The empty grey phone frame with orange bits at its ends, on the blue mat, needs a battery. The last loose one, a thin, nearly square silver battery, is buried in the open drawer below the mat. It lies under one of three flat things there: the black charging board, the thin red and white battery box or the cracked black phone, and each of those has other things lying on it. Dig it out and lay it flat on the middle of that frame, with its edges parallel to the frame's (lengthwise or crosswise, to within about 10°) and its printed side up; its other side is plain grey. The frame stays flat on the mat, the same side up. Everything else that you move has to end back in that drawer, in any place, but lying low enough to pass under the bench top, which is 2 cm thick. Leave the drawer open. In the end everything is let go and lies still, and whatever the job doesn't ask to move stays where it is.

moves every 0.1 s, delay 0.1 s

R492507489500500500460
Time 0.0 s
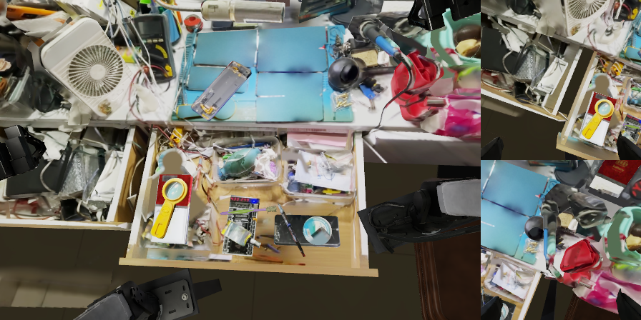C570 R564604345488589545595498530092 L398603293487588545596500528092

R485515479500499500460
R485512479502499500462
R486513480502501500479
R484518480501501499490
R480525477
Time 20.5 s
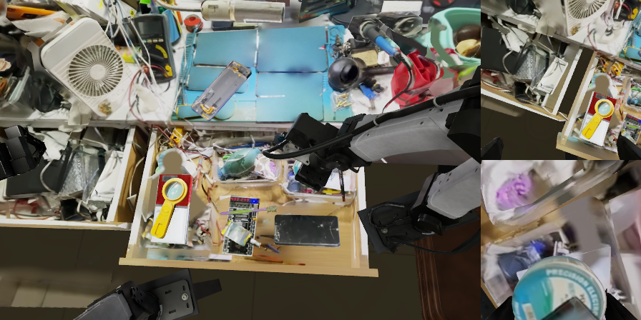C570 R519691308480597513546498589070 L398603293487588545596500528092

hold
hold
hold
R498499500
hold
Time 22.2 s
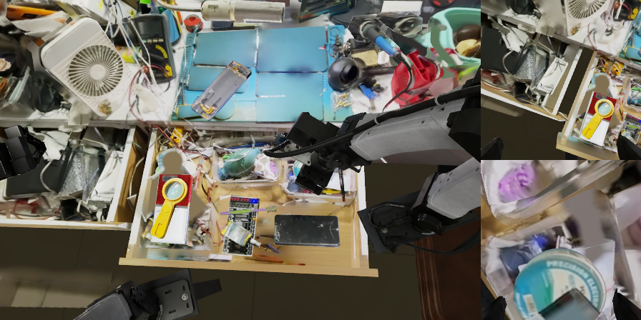C570 R520690307482598510545499589086 L398603293487588545596500528092

R484472477504489507500
R495489461500489501500
R502496471499494499500
R503499470499496499506
R501499464500495500506
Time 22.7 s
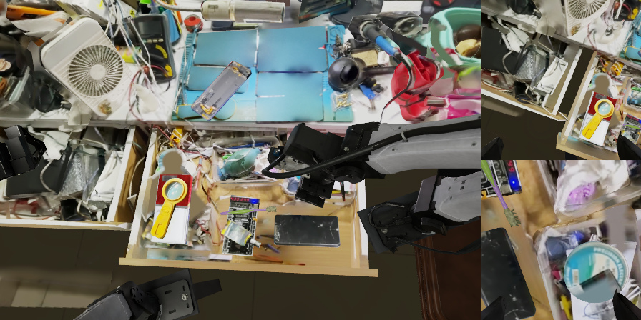C570 R516681298475596509531499595087 L398603293487588545596500528092

R501499459500493500500
R503503460500494499500
R504506461500495498500
R505509462500496497500
R503517472501496499500
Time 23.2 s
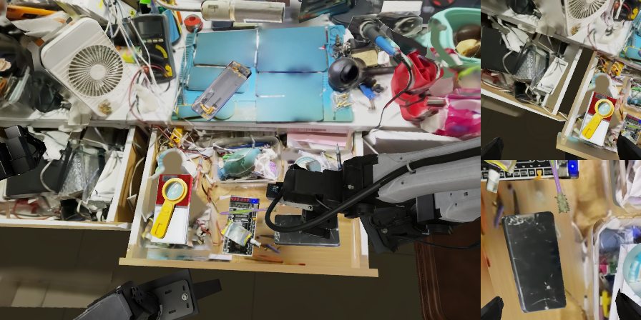C570 R516682280475597504516500599091 L398603293487588545596500528092

R503524481501497499500
R507527488502498497500
R507523491502498497500
R506517494502498498500
R506514497
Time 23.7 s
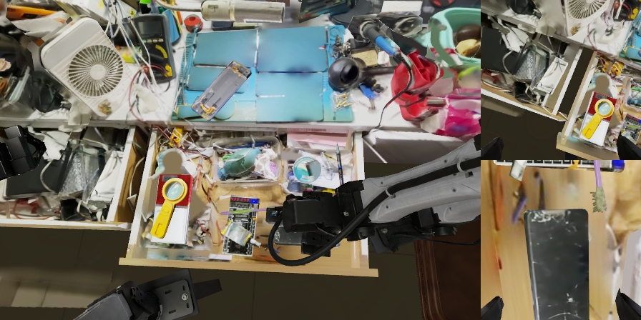C570 R515691273475597502508500600091 L398603293487588545596500528092

R505513499501498498500
R505513500
R505512500
R506511500501497499500
R506511500501497499500
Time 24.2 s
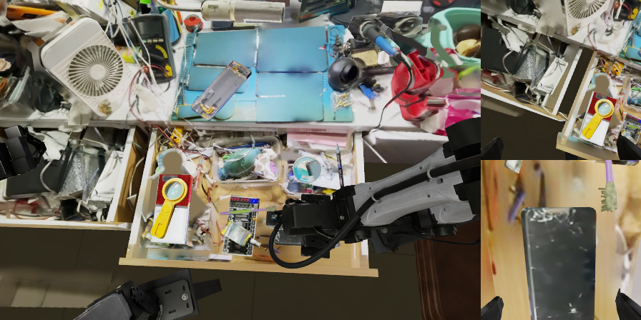C570 R515695272475597502507500600091 L398603293487588545596500528092

R506510500501497498500
R506507499501498498500
R505504499
R504503500
R504502500
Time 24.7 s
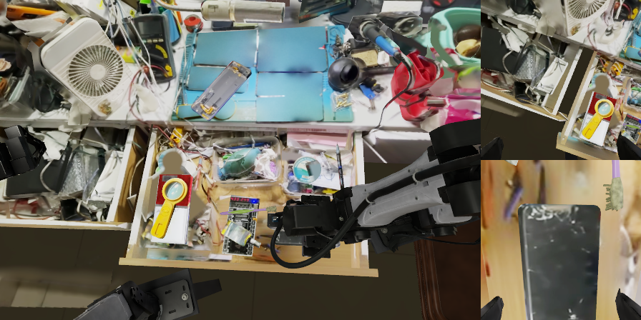C570 R516698272475597502505499600091 L398603293487588545596500528092

R504502500
R504502499
R504502499
R504502500
R504502500
R504502500
R504502499
R504502499
R504502500
R505508500
R506513500
R508515500500499497500
R508513500500499497500
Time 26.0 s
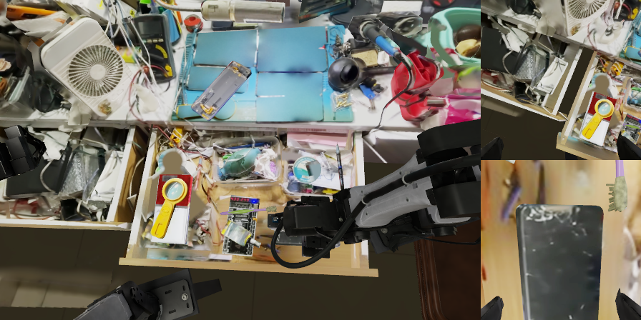C570 R516700272475597502505499600091 L398603293487588545596500528092

R505509500
R504509500
R504509500
R504510500
R504509500
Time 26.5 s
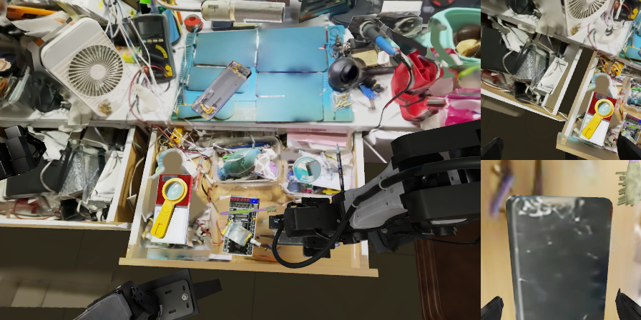C570 R516704272476597502504499600091 L398603293487588545596500528092

R504506500
R504503500
R503502500
R503501500
R503501500
R503501500
R503501500
R503501500
R503501500
R502501500
R502501500
R502501500
R502501499
R502501500
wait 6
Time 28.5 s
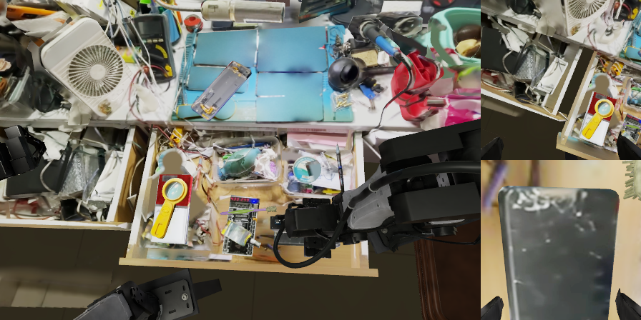C570 R517706272476597502504499600091 L398603293487588545596500528092

hold
hold
R500500500500500500460
R500500500500500500460
R500500500500500500460
R500500499500500500460
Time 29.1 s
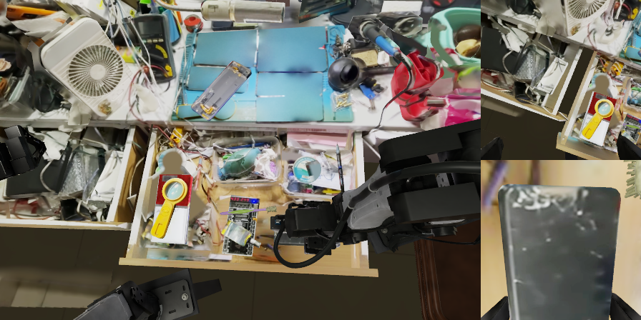C570 R517706272477597502503499600078 L398603293487588545596500528092

R500500500500500500460
R492480500500500502490
R485459499500500505490
R479439503500500508490
R471428507500500512490
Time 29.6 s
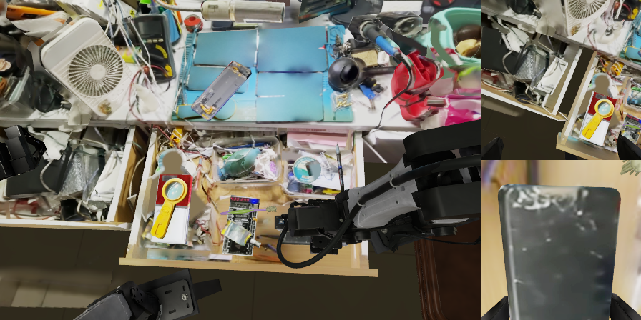C570 R521700272482598502503498600078 L398603293487588545596500528092

R475433524500500511490
R479442539501500509490
R482462545501498507490
R484476543501496505490
R488485541500494503490
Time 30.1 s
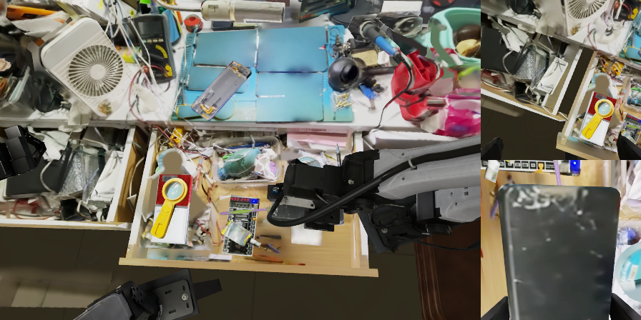C570 R517681286476597504509498600078 L398603293487588545596500528092

R490489541500494502490
R489490541500494503490
R489490540501494504490
R489490528501494504490
R489497522501494504490
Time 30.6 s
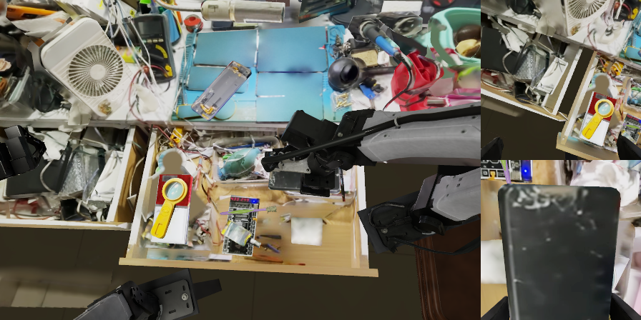C570 R516680302478597504508498600078 L398603293487588545596500528092

R488503519500496504490
R489505519500497504490
R489502516500498504490
R490500511501498504490
R490499507500499504490
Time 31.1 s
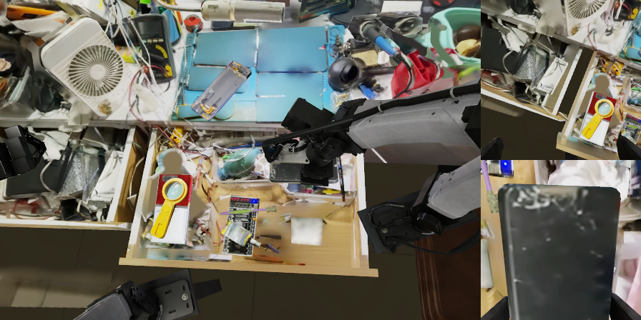C570 R516685308478598503504498600078 L398603293487588545596500528092

R493499504500499503490
R495501502
R497502501
R500504499498500501490
R502505497
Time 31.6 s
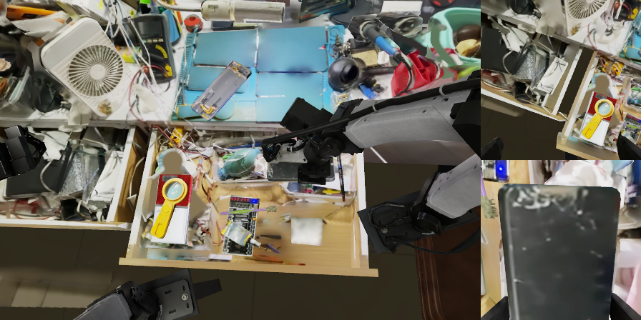C570 R515687309476597503503497600078 L398603293487588545596500528092

R500503499
hold
R498498500
R498498500
R498498500
R498498500
R498498500
R498498500
R498498500
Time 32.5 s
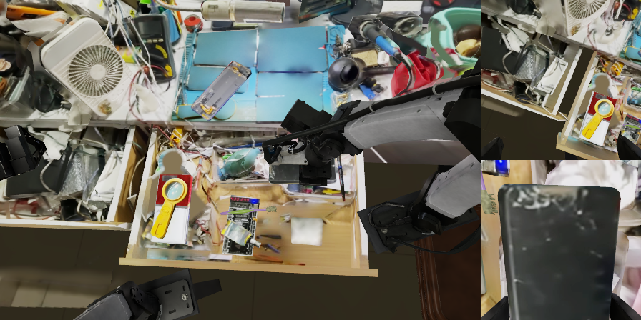C570 R516688308477597502503499600078 L398603293487588545596500528092

R498498500
R499498501
R499498501
R499498501
R499498501
R499498501
R499498501501501501515 L513506496500501500500
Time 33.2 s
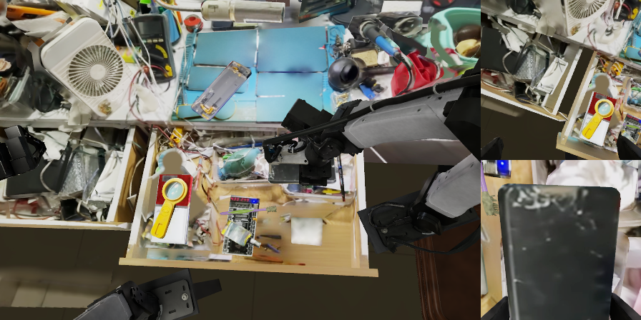C570 R516688308477597501503500600078 L398603293487588545596500528092

R499498501501500501515 L527512493501502501500
R499498500501500501513 L527511492
R496484502501500502500 L527511491501500501500
R493470504502500503500 L528516492
R488456508504501505500 L532523492498499500500
